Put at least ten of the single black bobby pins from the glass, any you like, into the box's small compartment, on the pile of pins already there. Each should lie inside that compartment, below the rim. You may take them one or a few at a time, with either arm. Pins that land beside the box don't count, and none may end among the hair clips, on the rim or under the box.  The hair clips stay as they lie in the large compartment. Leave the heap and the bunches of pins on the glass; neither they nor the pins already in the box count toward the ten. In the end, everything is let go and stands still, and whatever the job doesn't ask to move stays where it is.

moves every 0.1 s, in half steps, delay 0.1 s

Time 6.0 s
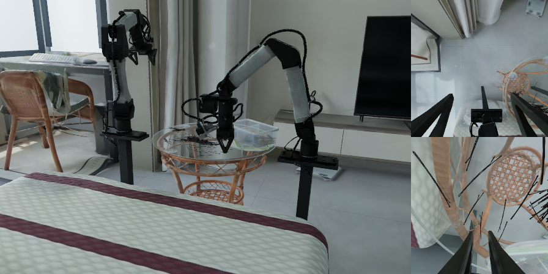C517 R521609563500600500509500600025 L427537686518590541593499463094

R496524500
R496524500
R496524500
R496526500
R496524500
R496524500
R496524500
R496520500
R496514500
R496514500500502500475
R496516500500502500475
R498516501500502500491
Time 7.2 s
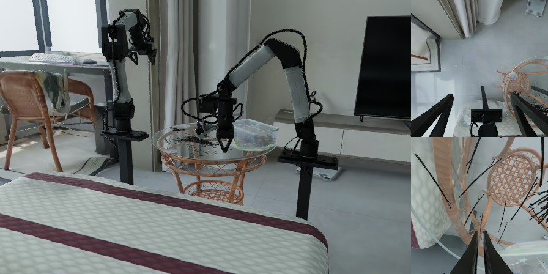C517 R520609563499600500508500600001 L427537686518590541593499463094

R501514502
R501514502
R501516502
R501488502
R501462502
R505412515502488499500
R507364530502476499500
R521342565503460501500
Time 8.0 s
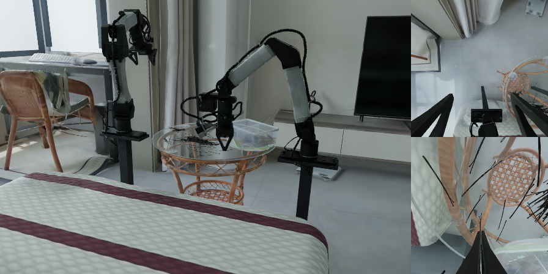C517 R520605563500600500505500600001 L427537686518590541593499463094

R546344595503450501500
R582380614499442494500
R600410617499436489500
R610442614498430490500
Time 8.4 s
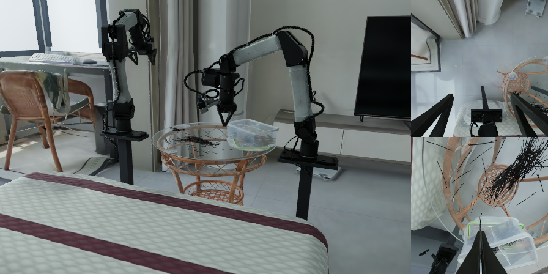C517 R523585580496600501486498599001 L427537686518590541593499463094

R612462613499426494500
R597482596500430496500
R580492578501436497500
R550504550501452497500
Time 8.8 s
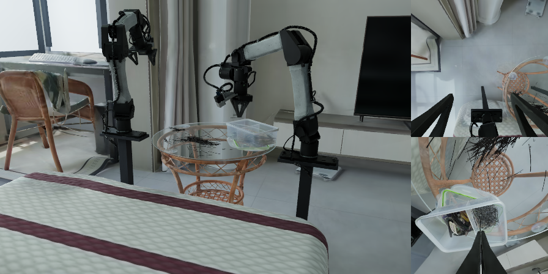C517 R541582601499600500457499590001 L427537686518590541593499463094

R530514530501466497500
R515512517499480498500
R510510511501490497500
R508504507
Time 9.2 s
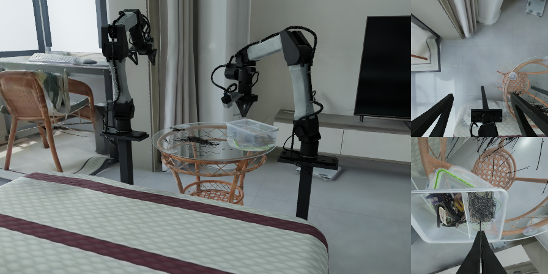C517 R543584604499600500444500583001 L427537686518590541593499463094

R508504507
R509502505
R509502505
R509502505
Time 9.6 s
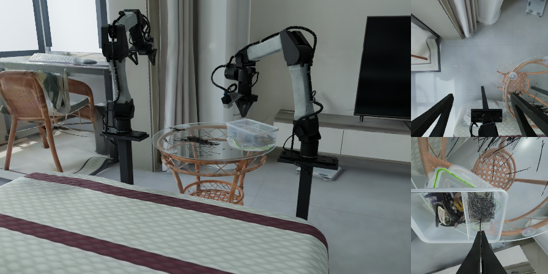C517 R544584605499600500444500583001 L427537686518590541593499463094

R509502505
R509504505
R509502505
R509502505
R509502505
R509502505
R508502503
R506502504
R505502502
R505502502
R505502502
R505502502
R505502502
R505500502
R505500502
R503500503
hold
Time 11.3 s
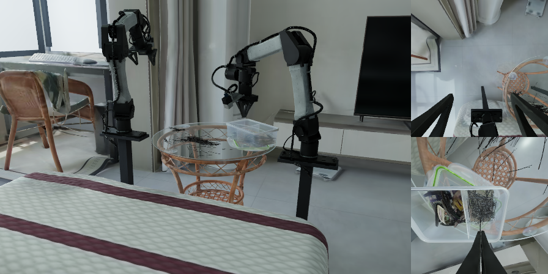C517 R544584605500600500444500583001 L427537686518590541593499463094

hold
R502530499500502500500
R499558498500506500500
R499576498
R492574506503506501500
R488552512506504504500
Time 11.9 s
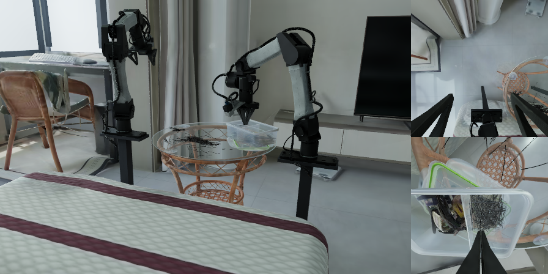C517 R546595603502600497444504583001 L427537686518590541593499463094

R486536513507504506500
R488518512507504506500
R489510510504504505500
R492506506503504503514
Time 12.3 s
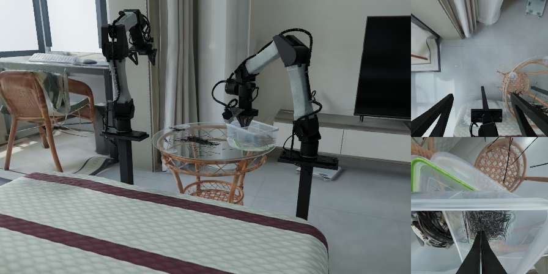C517 R545600604501600499444501583001 L427537686518590541593499463094

R495504503501504502509
R496502500501504502505
hold
hold
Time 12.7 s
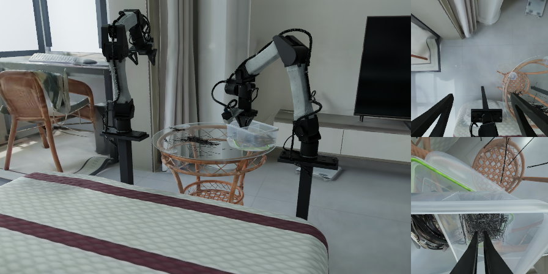C517 R544600604500600500444500583008 L427537686518590541593499463094

hold
hold
R497474499
R497450499
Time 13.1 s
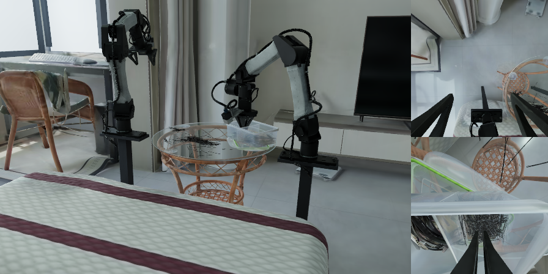C517 R544600604500600500445500584008 L427537686518590541593499463094

R496402495500506500500
R492358493500510500500
R473366455500534500505
R454392411497554499505
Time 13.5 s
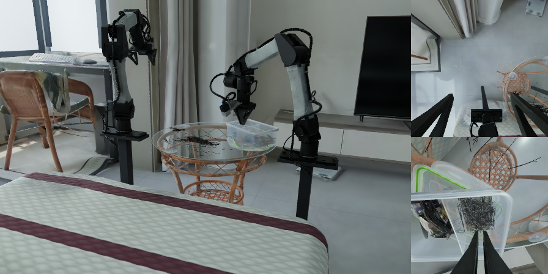C517 R542590607499600501450498586009 L427537686518590541593499463094

R440438371494572496508
R432462368494584496505
R431482380497594499507
R432494386500600500505
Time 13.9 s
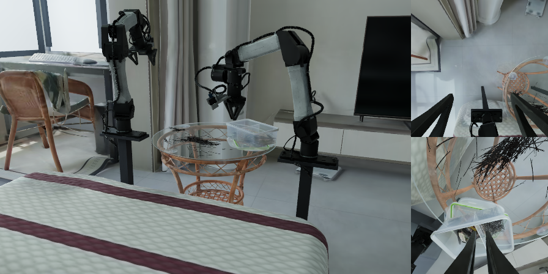C517 R529583589500600500475500597018 L427537686518590541593499463094

R432512391501602502505
R431530393501602502500
R431558404501602502500
R429576414501602502500
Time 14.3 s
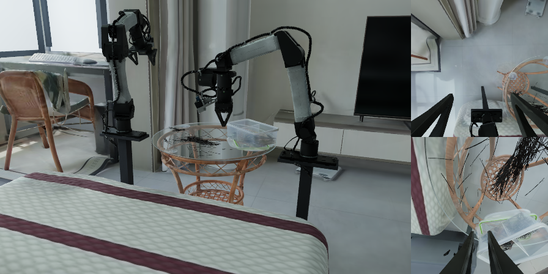C517 R517587568501600500523499597023 L427537686518590541593499463094

R446582441502580504500
R458578467503558505500
R471562489502536508500
R475550498502520510500
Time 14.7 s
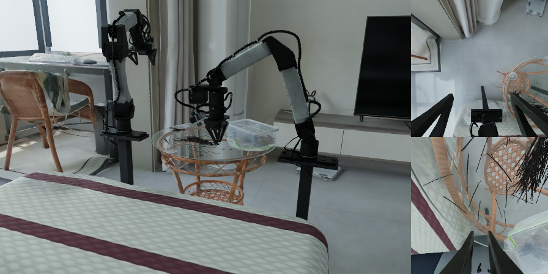C517 R512601560504600500553498585023 L427537686518590541593499463094

R478538499502510510500
R481530498502504508500
R481524498501502506500
R486522498
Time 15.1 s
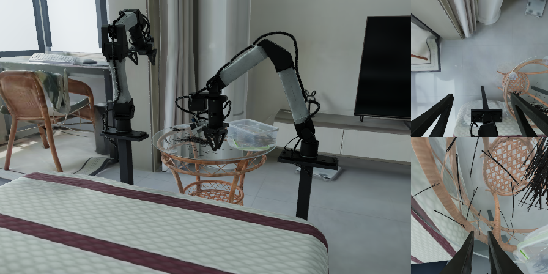C517 R511606560502600501556498582023 L427537686518590541593499463094

R489520496
R491520495
R491520495
R493526494
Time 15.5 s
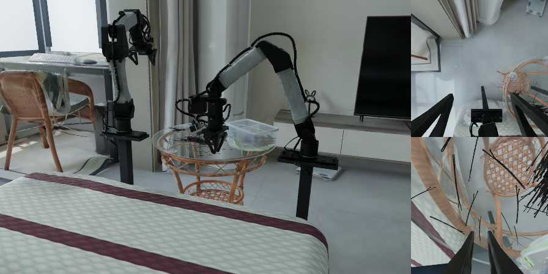C517 R511609560501600501557498582023 L427537686518590541593499463094

R493526494
R494526496
R493526494
R493526494
R493526494
R493526494
R494526496
R493526494
R493522494501498502496
R493516494
R493516494499498503478
R496516495501498502480
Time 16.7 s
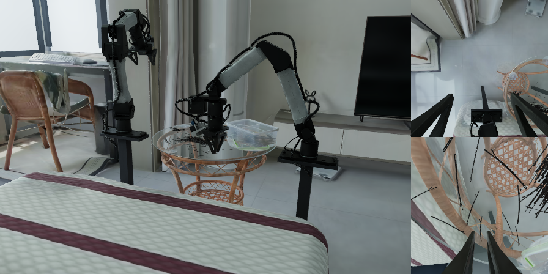C517 R510609560500600500557500582006 L427537686518590541593499463094

R499516498500500500494
R501516497
R501516497
R501516497
R501490497
R501464497
R508416512502480499500
R515368524500462500500
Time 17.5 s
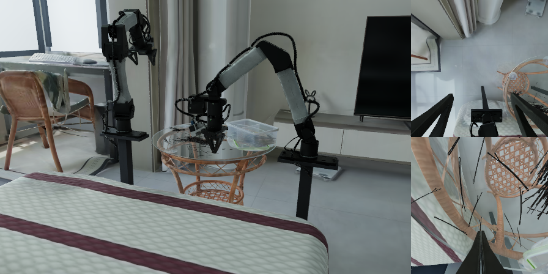C517 R510608560501600500556500583001 L427537686518590541593499463094

R534350559502440504500
R560352591502424504500
R590376608502414499500
R598398611500406496500
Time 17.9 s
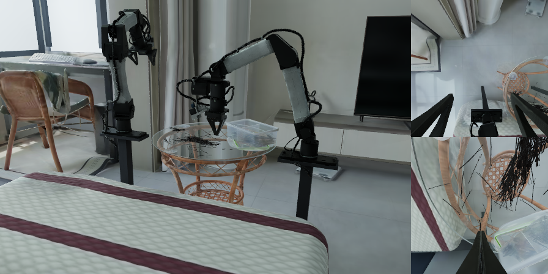C517 R515590573498600501533500594001 L427537686518590541593499463094

R601422608500398496500
R601436608501394497500
R605452608502392499500
R603460609503392501500
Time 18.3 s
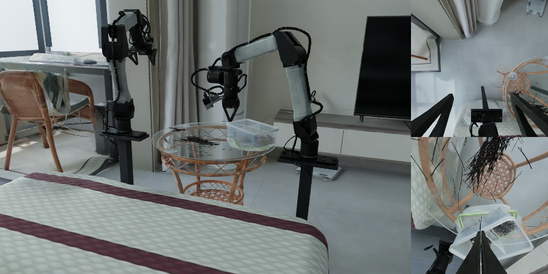C517 R532584594500600498494502600001 L427537686518590541593499463094

R588470594503402503500
R569480578503410503500
R542494549503432501500
R521506530503450501500
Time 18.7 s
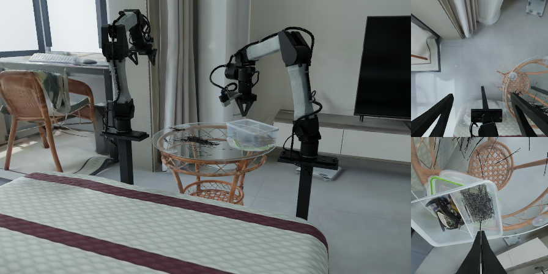C517 R545583607500600499462501593001 L427537686518590541593499463094

R503504516503468501500
R499502512503480501500
R499500507503488501500
R500498504501492502500
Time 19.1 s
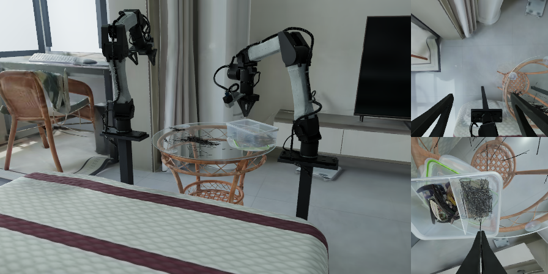C517 R546584609500600499449501586001 L427537686518590541593499463094

R500498504500494500500
hold
hold
R502496504
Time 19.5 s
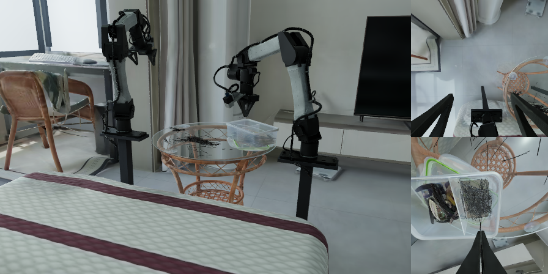C517 R546585610500600499448501585001 L427537686518590541593499463094

R502496504
R501496502
R499496503
R499496503
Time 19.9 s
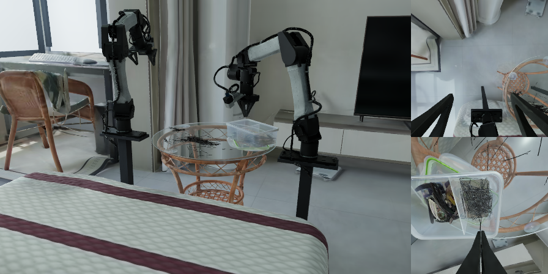C517 R546585610500600499447501585001 L427537686518590541593499463094

R499496503
R499496503
R499496503
R499496503
R499494503
R499494503
R499494503
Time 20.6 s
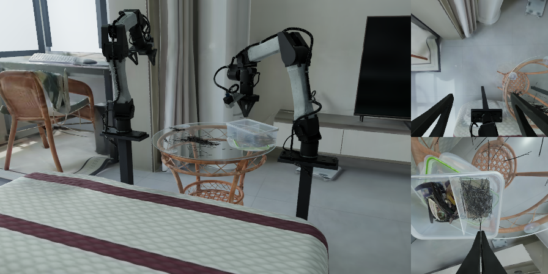C517 R546585610500600499446501584001 L427537686518590541593499463094

R499494503
R499494503
R501496502
hold
hold
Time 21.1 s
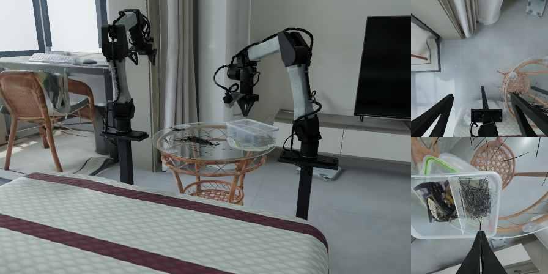C517 R546584610500600500446500584001 L427537686518590541593499463094

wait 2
R501528497
R501556497500498500500
R503578497
R501588497
R496570506
R492552510506500504500
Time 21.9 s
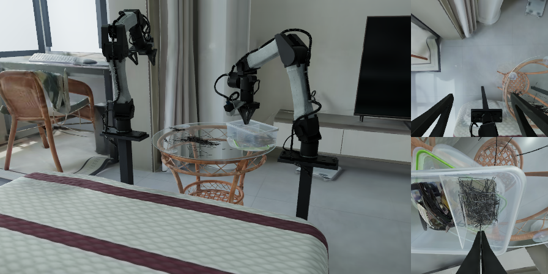C517 R547595609502600497446503584001 L427537686518590541593499463094

R492534510506500504500
R496526506
R498522501503500501514
R501518497500500500509
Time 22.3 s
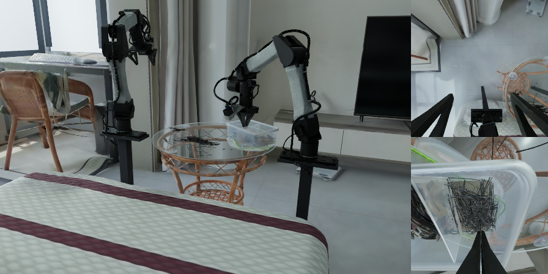C517 R546598610500600500445500584003 L427537686518590541593499463094

R503516497500500500505
R503516497
R502516495
R502516495
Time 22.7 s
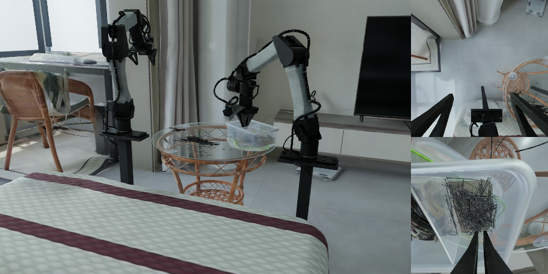C517 R546598611499600500445500584009 L427537686518590541593499463094

R504516494
R504490494
R504466494
R499418489
R496372486500502500500
R472382445499508498500
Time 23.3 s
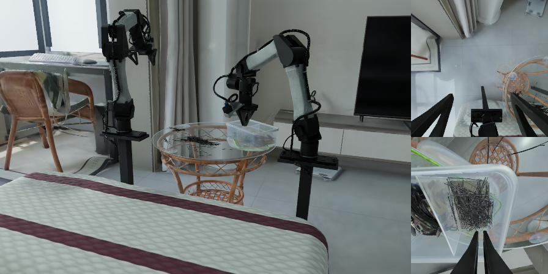C517 R545591613499600501445499584009 L427537686518590541593499463094

R454410400497514497500
R433452359493518494508
R424476355494524496508
R424492365497532497509
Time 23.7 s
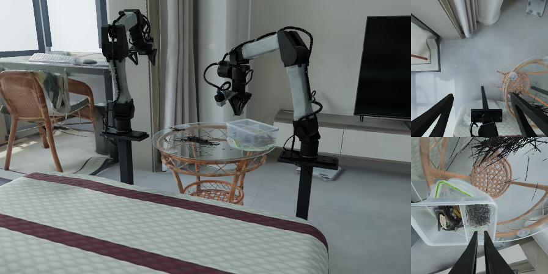C517 R532581597499600500446499584015 L427537686518590541593499463094

R427500371499536498500
R429514374499536498506
R428528377499536498500
R424542383499538498500
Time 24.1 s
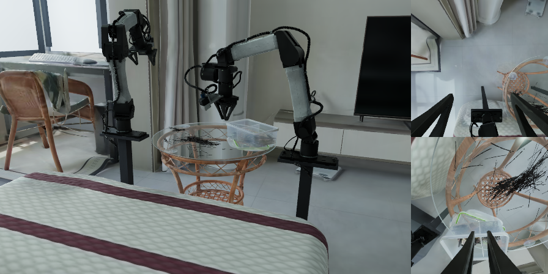C517 R520581579499600500453499588022 L427537686518590541593499463094

R416554389500538500500
R408564397502536504500
R402564402503536507500
R421566433503530512500
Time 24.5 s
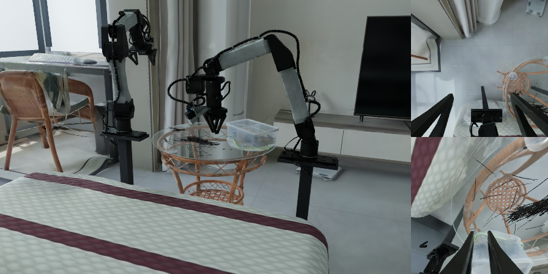C517 R508592558505600499464502593023 L427537686518590541593499463094

R443572458503524512500
R466564485501518513500
R482564495502514508500
R489556496501510506500
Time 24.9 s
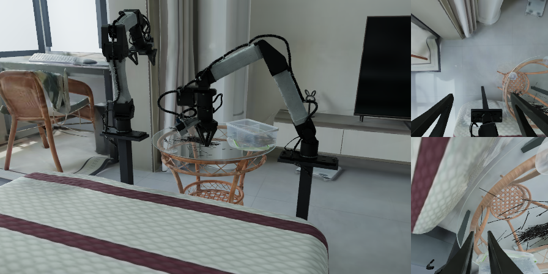C517 R502601553502600500472500596023 L427537686518590541593499463094

R489548496501506506500
R492540497500506504500
R492536497500504504500
R496536495
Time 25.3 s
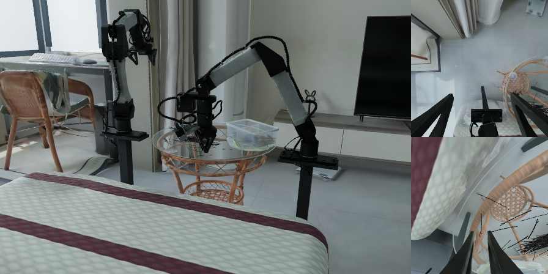C517 R501606553500600500473500596023 L427537686518590541593499463094

R499536494
R499538494
R497542495
R500536496
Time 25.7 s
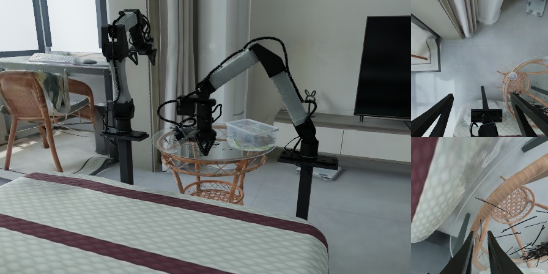C517 R500609553500600501473500596023 L427537686518590541593499463094

R502528495
R504528494
R504528494
R504528494
R504528494
R504528494
R503528497
R505530496500504500496
R504530494
R504530494500504500478
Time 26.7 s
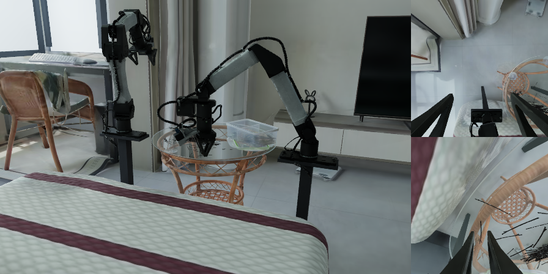C517 R500609553500600500473500596020 L427537686518590541593499463094

R503530497500504500480
R505530496499504498494
R509530496
R508530494
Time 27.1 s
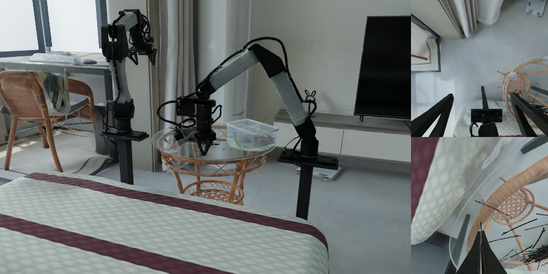C517 R500609553499600500473499596001 L427537686518590541593499463094

R508530494
R508506494
R508480494
R512432503499500498500
R518386511500496500500
R544370542501490502500
R572370570501484502500
R600392592500482500500
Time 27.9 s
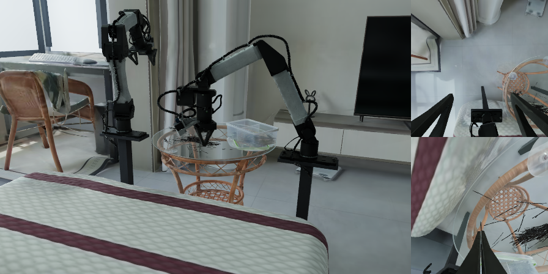C517 R503595559498600500471499596001 L427537686518590541593499463094

R610416599501478497500
R616436594500472496500
R620448588498470492500
R619462590498468492500
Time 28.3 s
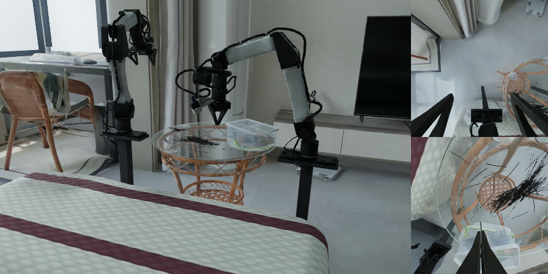C517 R518583579497600501466498594001 L427537686518590541593499463094

R617472591497466495500
R617484591498466496500
R616494589498464496500
R597504572499466498500
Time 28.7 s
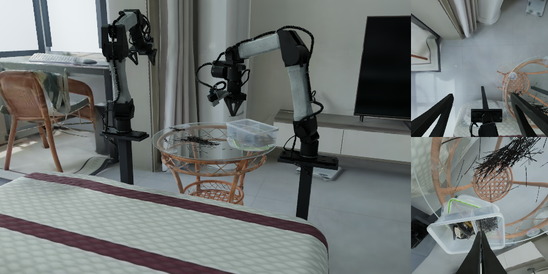C517 R535580598499600500458499591001 L427537686518590541593499463094

R579512556499468498500
R550522527499474498500
R527530512500480500500
R510526502500486500500
